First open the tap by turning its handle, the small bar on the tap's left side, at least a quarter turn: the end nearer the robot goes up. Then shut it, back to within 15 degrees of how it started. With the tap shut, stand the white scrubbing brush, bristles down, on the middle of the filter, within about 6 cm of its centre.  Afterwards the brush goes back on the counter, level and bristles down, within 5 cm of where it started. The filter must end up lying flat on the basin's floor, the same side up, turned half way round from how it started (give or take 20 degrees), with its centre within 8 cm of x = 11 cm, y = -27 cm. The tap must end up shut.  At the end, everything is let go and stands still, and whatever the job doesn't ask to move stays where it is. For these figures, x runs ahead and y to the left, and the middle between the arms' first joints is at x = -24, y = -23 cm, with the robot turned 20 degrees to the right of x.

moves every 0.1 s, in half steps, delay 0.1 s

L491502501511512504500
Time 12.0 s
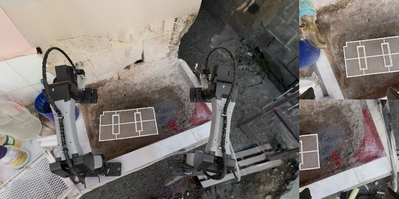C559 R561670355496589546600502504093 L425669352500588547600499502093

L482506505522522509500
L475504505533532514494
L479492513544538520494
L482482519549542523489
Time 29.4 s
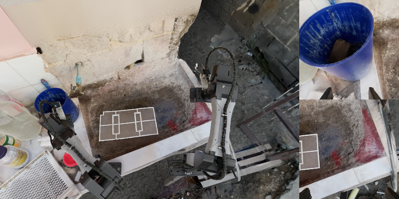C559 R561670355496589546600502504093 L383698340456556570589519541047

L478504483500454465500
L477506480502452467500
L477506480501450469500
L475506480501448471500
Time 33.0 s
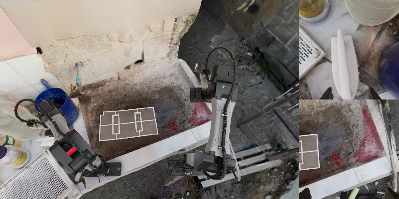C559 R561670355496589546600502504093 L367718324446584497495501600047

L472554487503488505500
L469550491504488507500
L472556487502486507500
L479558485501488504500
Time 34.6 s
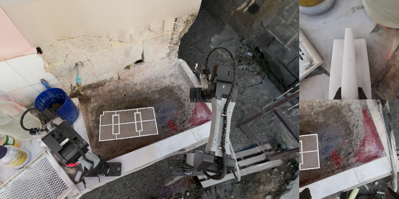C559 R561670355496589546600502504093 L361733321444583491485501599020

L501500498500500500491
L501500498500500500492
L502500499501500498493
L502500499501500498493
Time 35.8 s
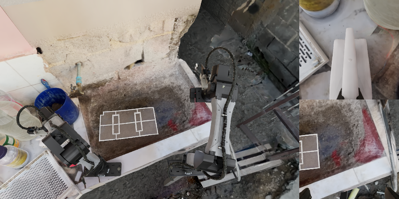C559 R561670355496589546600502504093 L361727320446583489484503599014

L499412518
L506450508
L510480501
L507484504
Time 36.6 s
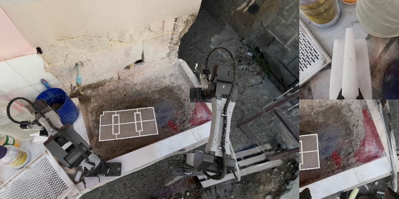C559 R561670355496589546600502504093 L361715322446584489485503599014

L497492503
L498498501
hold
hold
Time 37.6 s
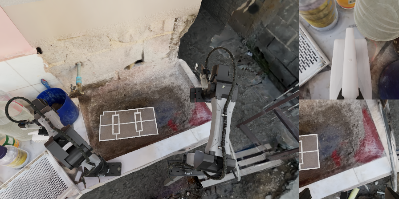C559 R561670355496589546600502504093 L360713323444583491484500599014

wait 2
L530494499499510498500
L559486499499518498500
L557486499499518498500
L570494498497522495500
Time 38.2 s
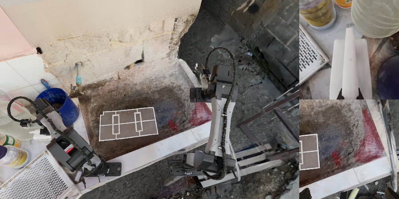C559 R561670355496589546600502504093 L364711324443582494489499599014

L577510501496526493500
L596522500493530489500
L575518502495524490500
L570518505496524493500
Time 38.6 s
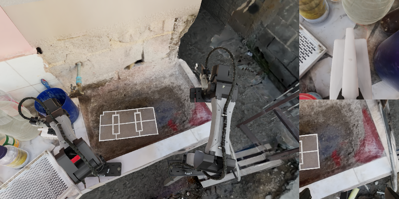C559 R561670355496589546600502504093 L375710325442581502502499600014

L575522508496526493500
L593528512494532492500
L573520508496524493500
L569522506496522493500
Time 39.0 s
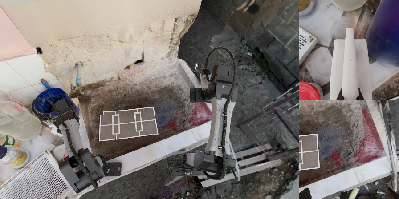C559 R561670355496589546600502504093 L385711328443582510515499599014

L573528508494522492500
L588534512494528492500
L563528505494518494500
L558526503495518496500
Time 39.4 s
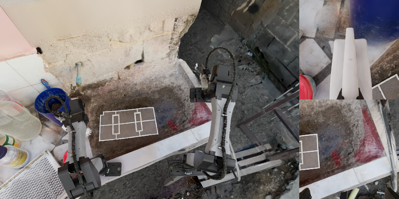C559 R561670355496589546600502504093 L399713332447583520534499594014

L561528506495520496500
L576532513495526496500
L579532516495528496500
L574532518494528498500
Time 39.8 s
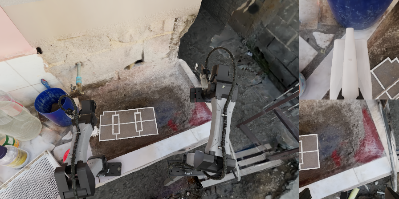C559 R561670355496589546600502504093 L410716336452584527548499588014

L569532519496526499500
L566536522496526499500
L568538525496528499500
L561536525496526501500
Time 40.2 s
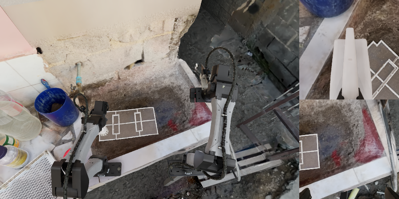C559 R561670355496589546600502504093 L423720341459584535564499577014

L565536528496528499500
L566538531496530499500
L562538529496528499500
L564542530496532499500
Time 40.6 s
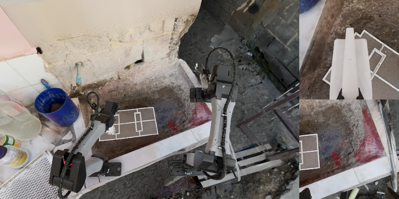C559 R561670355496589546600502504093 L434724346465584541575499566014

L569542534496536499500
L565540528494534498500
L568542531495538496500
L571544536495540496500
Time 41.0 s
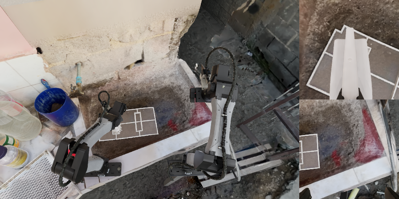C559 R561670355496589546600502504093 L444729351472584546585500552014

L565540533497538497500
L569544536495540496500
L570542538497542497500
L564540536497540495500
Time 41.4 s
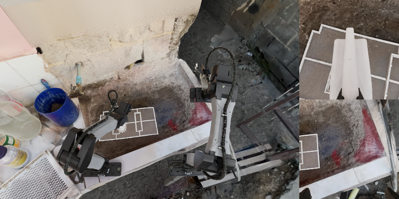C559 R561670355496589546600502504093 L453735356480585548593501536014

L555540532499534496500
L544536528502528494500
L537538524502524494500
L531538516499520496500
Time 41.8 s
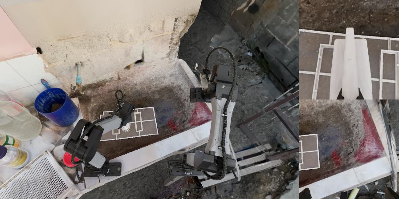C559 R561670355496589546600502504093 L459741361488586550598501522014

L523534507497516497500
L515534498497512497500
L510534495495510496500
L509536492494508498500
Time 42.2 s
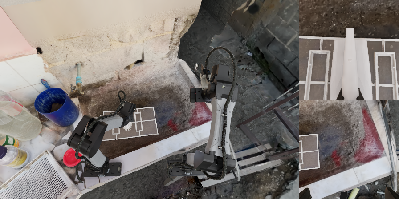C559 R561670355496589546600502504093 L462744363491585552599500517014

L507536492494506498500
L505536489494504498500
L505534489494504498500
L505528489494504498500
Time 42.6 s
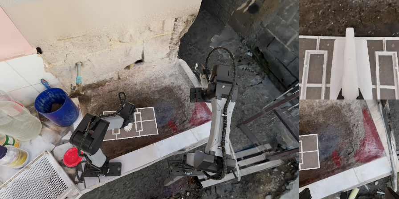C559 R561670355496589546600502504093 L462747363492585552599500516014

L505524489494504498500
L504520489494504498500
L504520489494504498500
L502520486494504498500
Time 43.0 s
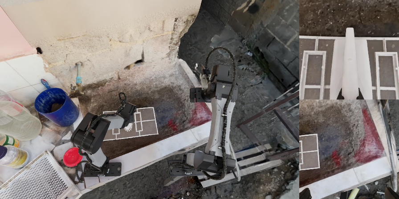C559 R561670355496589546600502504093 L462747364492585552599500515014

L502522486494504498500
L502518488494504498500
L504510495
L504502499498502499534
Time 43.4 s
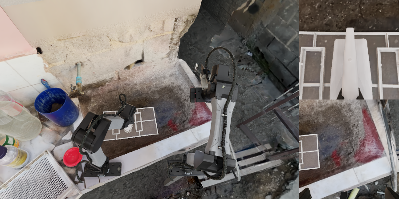C559 R561670355496589546600502504093 L462750362493586550599500514014

L502500501500500500534
L500500500500500500520
hold
hold
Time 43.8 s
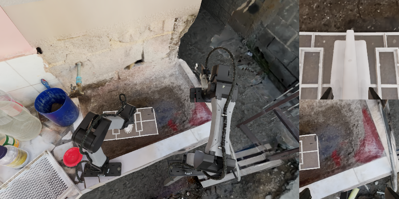C559 R561670355496589546600502504093 L463750362494586551599499514047

hold
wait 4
L499502498498500501462
L499502498498500501462
L499502498498500501480
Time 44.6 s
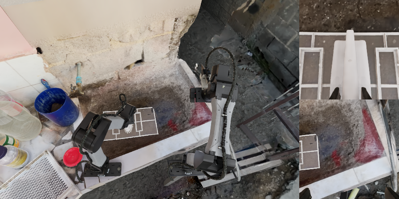C559 R561670355496589546600502504093 L463750362494586551599499514022

L499500498498500499494
L499500498498500499495
L499500498498500499495
L501500498498500499504
R477514499497486495500 L497472497500498500500
R454528499497470491500 L495442494500494500500
R440536498496460486500 L476424484502482501500
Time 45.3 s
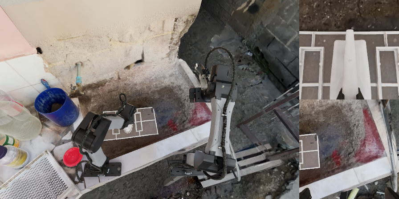C559 R559671355495589545600502507093 L462749361493587549599500513014

R444532500497458482500 L459412483507468498500
R460518500503468484500 L455426484509464499500
R462518501503468484500 L440438477508460502500
R460522500503466484500 L427444473507454504500
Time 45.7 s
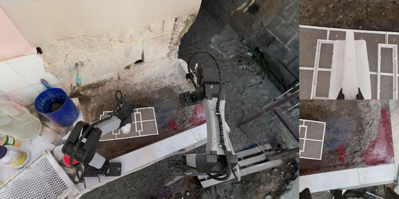C559 R549677354491592539596497528093 L459739357490588547597499522014

R462520501502468486500 L429444478510456503500
R461520503502468486496 L425442477511454504500
R460522502504466487500 L422444474511454504500
R461522503502468488500 L426448475509456505500
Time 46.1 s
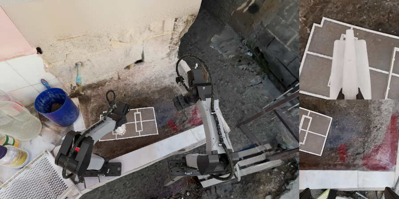C559 R542681354490593537589492544091 L449733352480588544591500540014

R460526502502466488500 L422446474511456505500
R459524504502466486500 L419446471509456505500
R459528504500468485500 L422446474511458505500
R457530504500466487495 L420444474511458505500
